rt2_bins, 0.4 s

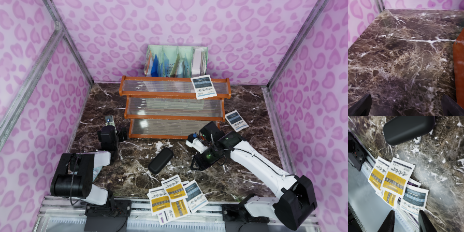R 160 -76 155, -17 51 -84, 56 -66 -51, 32. L 372 346 62, 81 25 -53, 24 -97 -9, 90. Camera -97 1 973, 52 2 -85, 4 -100 -1

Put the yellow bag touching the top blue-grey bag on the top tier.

0 112 131 110 148 162 115 164 128 128 128 128 128 128 0
